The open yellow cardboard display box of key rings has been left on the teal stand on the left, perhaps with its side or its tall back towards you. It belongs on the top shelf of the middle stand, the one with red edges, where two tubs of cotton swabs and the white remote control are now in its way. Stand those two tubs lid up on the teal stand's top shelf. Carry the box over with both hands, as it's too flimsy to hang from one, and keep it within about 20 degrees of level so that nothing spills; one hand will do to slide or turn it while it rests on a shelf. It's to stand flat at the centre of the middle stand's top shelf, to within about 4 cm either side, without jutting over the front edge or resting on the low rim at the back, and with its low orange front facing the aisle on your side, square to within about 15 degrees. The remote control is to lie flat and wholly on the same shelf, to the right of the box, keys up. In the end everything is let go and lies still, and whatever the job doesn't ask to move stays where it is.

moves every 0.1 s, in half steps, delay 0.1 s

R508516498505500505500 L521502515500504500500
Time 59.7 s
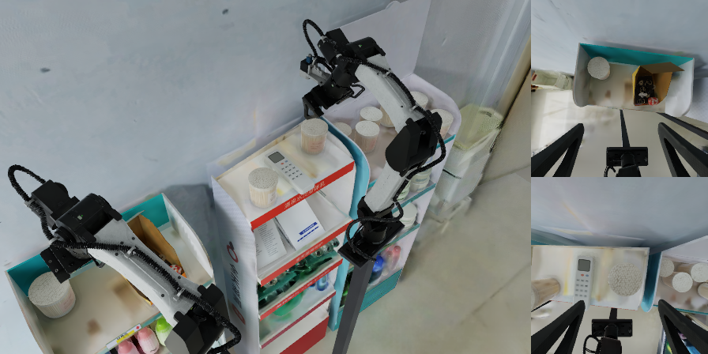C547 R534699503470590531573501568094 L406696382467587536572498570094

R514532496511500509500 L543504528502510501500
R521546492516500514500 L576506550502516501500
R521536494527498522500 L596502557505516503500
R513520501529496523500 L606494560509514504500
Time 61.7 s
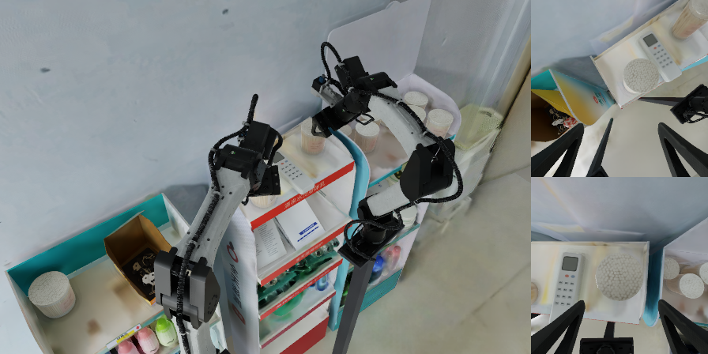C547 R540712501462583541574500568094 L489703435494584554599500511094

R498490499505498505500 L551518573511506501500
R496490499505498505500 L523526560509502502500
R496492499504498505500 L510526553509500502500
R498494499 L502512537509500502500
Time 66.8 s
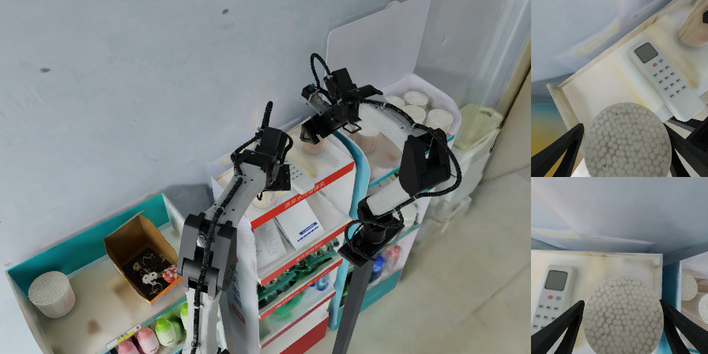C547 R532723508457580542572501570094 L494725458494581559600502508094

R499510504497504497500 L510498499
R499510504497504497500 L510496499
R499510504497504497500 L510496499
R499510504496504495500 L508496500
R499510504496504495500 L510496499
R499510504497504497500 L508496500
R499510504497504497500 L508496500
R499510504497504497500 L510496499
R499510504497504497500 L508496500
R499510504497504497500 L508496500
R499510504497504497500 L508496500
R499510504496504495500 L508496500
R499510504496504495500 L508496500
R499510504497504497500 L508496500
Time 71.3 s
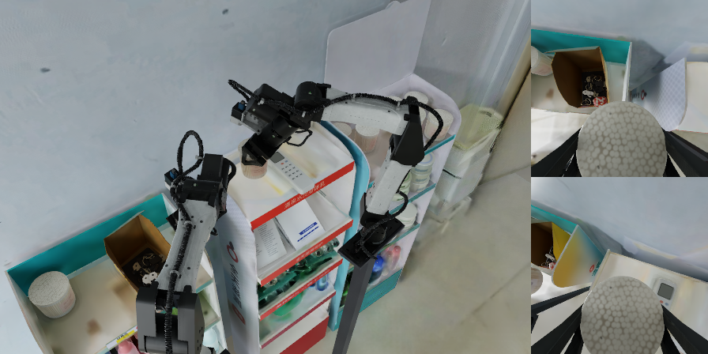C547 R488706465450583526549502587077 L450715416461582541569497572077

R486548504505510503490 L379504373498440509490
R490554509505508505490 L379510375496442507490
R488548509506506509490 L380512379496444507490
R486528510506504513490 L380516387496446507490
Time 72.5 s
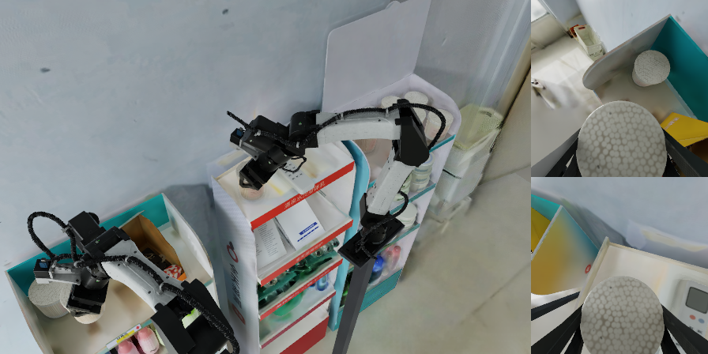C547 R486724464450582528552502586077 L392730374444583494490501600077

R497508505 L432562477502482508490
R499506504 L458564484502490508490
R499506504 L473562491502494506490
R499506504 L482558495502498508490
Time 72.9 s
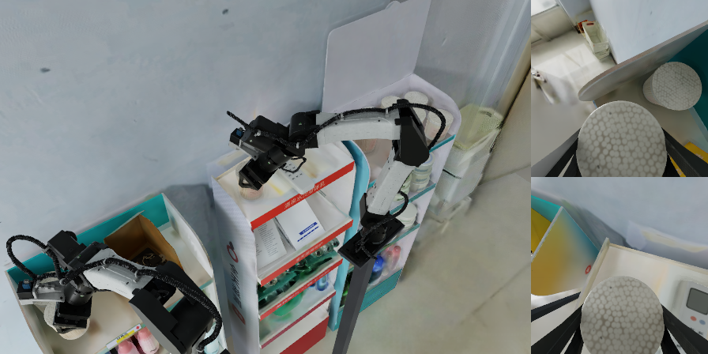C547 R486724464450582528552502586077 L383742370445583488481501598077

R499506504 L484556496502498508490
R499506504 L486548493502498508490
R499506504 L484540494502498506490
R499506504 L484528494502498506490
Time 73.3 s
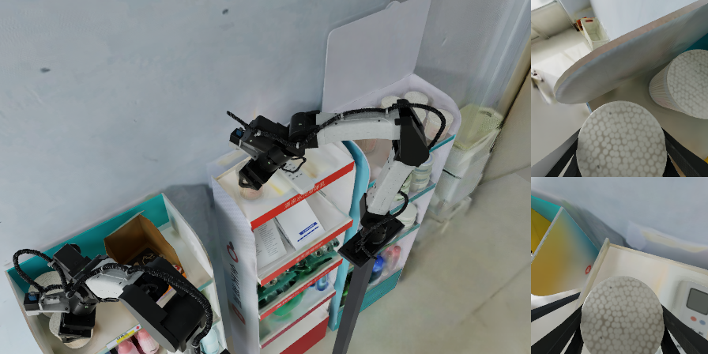C547 R486724464450582529552502586077 L382753370444582489480500598077

R501506504 L486522493
R501506504 L492522492
R501506504 L493524489
R501506504 L495516489
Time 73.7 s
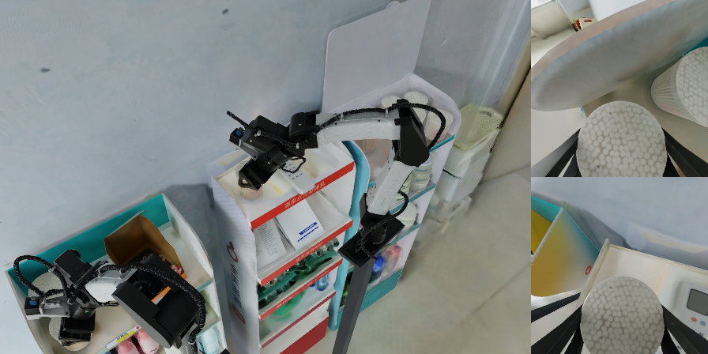C547 R486724464449581529552502586077 L380757370443582489480499598077

R501506504 L497508488
R503506503 L501508487
R503506503 L505510488
R503506503 L505510488
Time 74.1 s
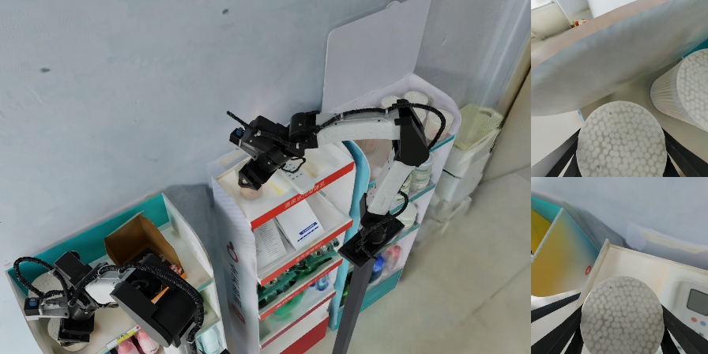C547 R486724464449581529552502586077 L379757370442581490480498598077

R503506503 L505510488
R502506501 L505510488
R502506501 L505510488
R502506501 L505510486
R503506503 L505508488
R503506503 L507508488
R501504502501500498516 L502504493498498499519
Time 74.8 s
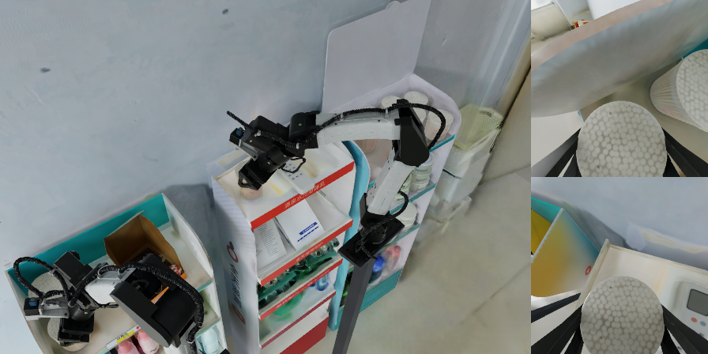C547 R486724464449581529552502585077 L379758370442581490480498598077

R500500500500500500516 L500500500500500500519
R500500500500500500512 L500500500500500500514
R500492500
R507466496 L512478499
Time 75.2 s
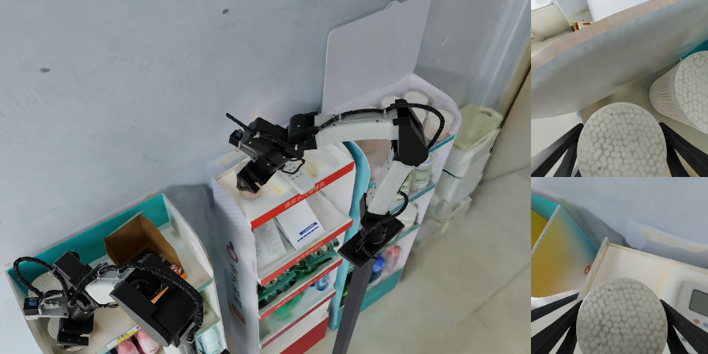C547 R486725464450582529552502585091 L378757371441580491480497598093

R514444492 L521456501
R524418487 L530430502
R531396483 L532402504
R551394488497504497500 L539388512501502502500
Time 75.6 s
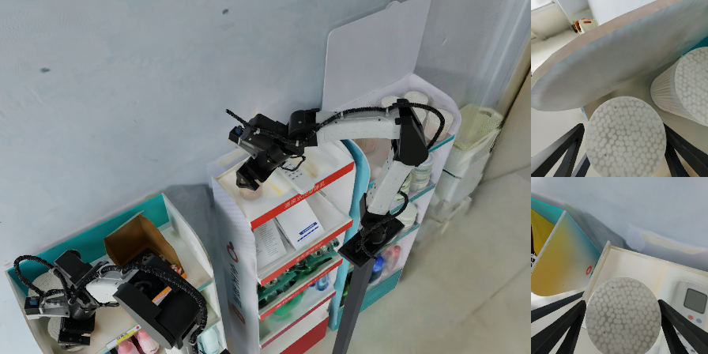C547 R485720463449581529552502586091 L380754370442581490481498598093

R569400496493510489500 L553392512500506500500
R593428516486520479500 L575414523495520497500
R610454530480528470500 L588430534493530498500
R621490540474534464500 L595440545493538498500
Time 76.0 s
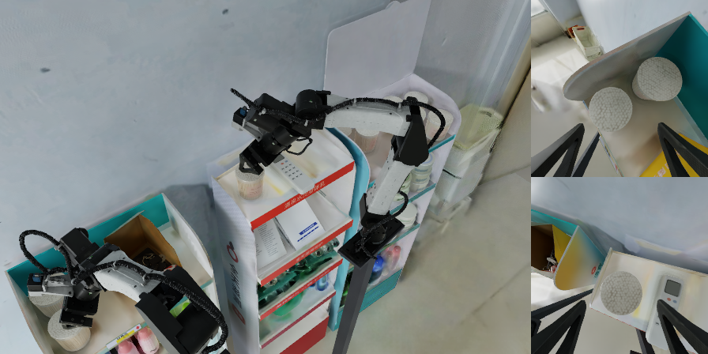C547 R490706464451582529556504583091 L387740377440580498490495599093

R622512535469534461500 L592442548493542498500
R605524521470528465500 L587438547494546500500
R589526509471522469500 L586438549496548499500
R575526502473518476500 L588438549496550499500
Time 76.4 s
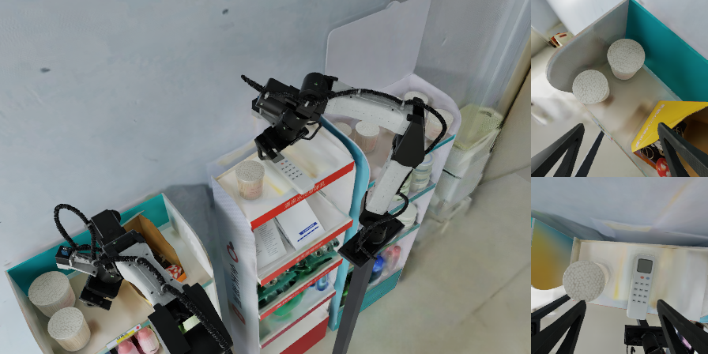C547 R503708473469591529571502571091 L400734387441580510514497599093

R571528503473518478500 L589440553496550499500
R568550504475516478500 L590442550496550499500
R566570505475516478500 L590442550496550499500
R547574498481510482500 L590442548498550499500
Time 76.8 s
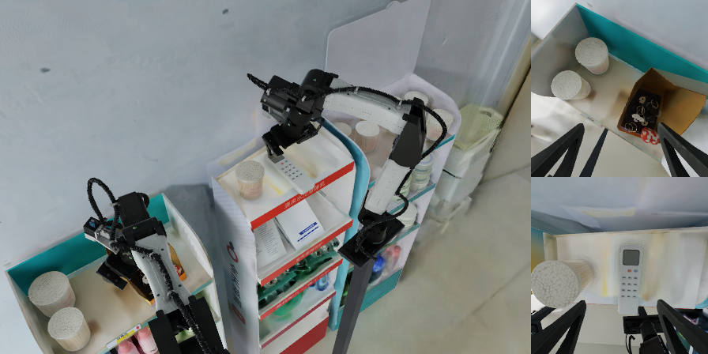C547 R511714478480595524578501562091 L413727398446580525540499592093

R526558495486504493500 L590442548498550499500
R504524493492498502500 L590448548496550499500
R500500494496498507500 L590452550495552497500
R500486492496498507500 L588460551493552498500
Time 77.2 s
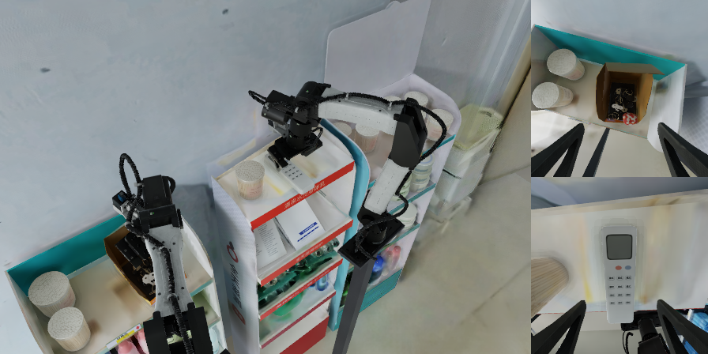C547 R515726478489598519581498559091 L427719409454580539563498578093

R506486490495498505500 L588462551491552498500
R509488489495498504500 L591462552493554498500
R511488489494498502500 L591462552494554500500
R513488486494498502500 L590464550494554500500
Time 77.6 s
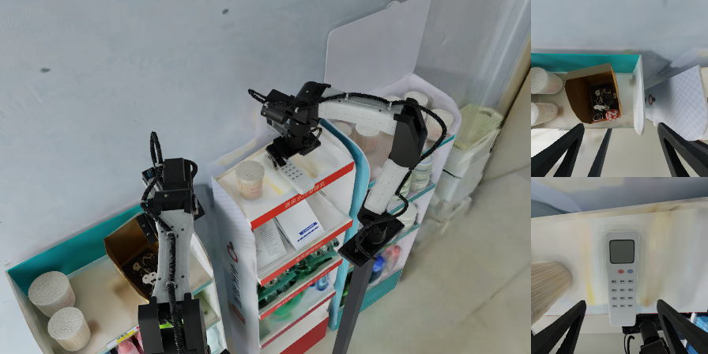C547 R514725479487597520581499559091 L440714420466580549581499558093

R513488486494498502500 L590464550494554500500
R513488486494498502500 L590466550496554499500
R513488486494498502500 L590466550496556499500
R513488486494498502500 L590468548496556499500
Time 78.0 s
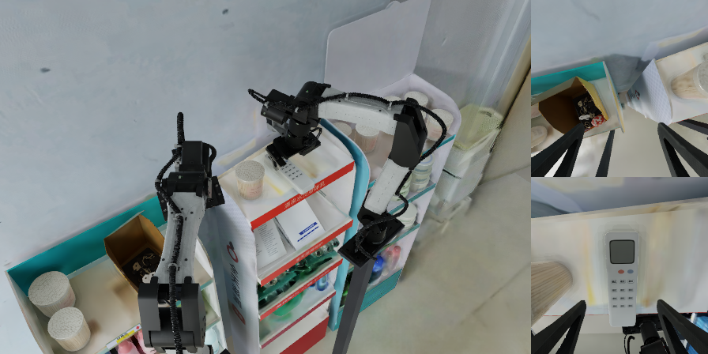C547 R514725479487597520581499559091 L453710430479581555594500535093

R513488488494498502500 L592466550496558499500
R513488488494498502500 L594468549496558499500
R514488490 L596468547494558500500
R514490490 L596472547494558500500
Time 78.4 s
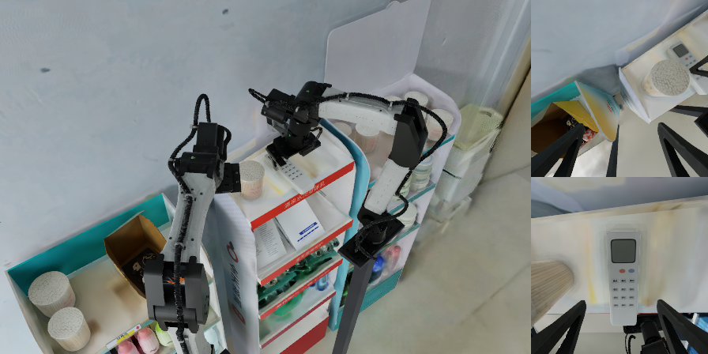C547 R514725479486597518581501559091 L466706441493581558600501510093

R512490492 L596474547494558500500
R514490492 L589494544494552500500
R514490492 L580512543493546498500
R514490492 L557532528491532498500
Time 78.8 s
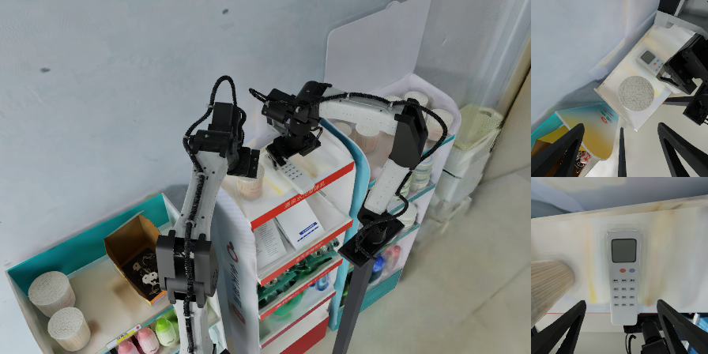C547 R514725478486597518581501559091 L478704453507581558599502484093

R514490492 L541538520493520498500
R512490492 L527520507497512497500
R511492493 L521502502501510496500
R511494495 L520500499501508496500
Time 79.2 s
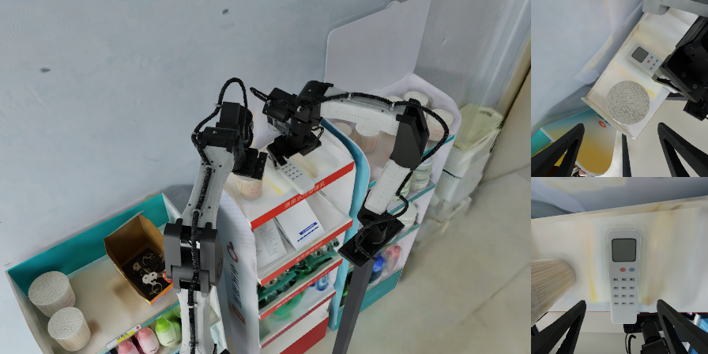C547 R514725478485597518581502559091 L482709457512583554597502476093

R509496495 L518500497499506496500
R509496495 L517502495499506498500
R509496495 L517502495499506498500
R509496495 L517502495499506498500
R509496495 L517500495499506496500
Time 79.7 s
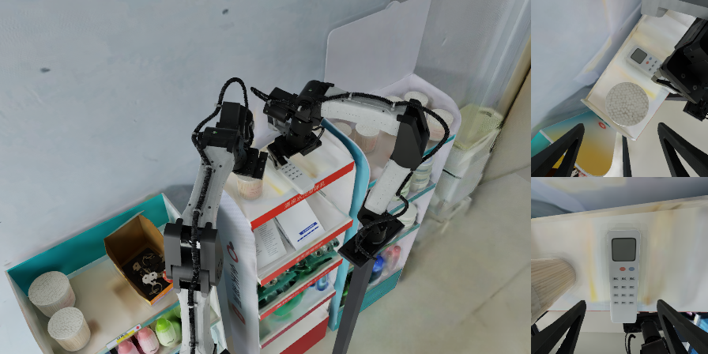C547 R514724478485597518581502559091 L483709457512583554597502475093

R509496495 L515500496499506496500
R509496495 L515500496499506496500
R507496496 L515500496
R503496497 L515500496
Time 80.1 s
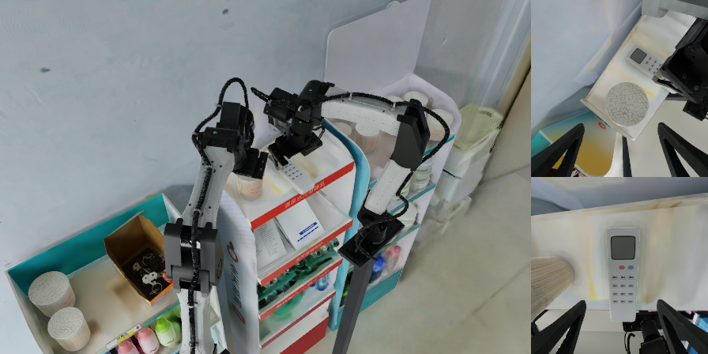C547 R515724478485597517580502559091 L483709457513583554597502475093

L515500496
R498496501 L514500496
R498496501 L511500495
R496496501 L511500495
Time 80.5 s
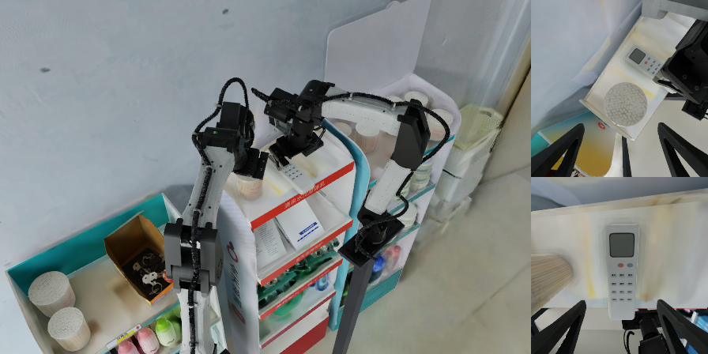C547 R516724477486598517580501559091 L483709457513583554597501475093

R496496501 L511500495
R496496501 L511500495
R496496501 L512500497
R496496501 L510498497
R496496501 L508498498
R496496501 L504498499
R496496501 L504498499
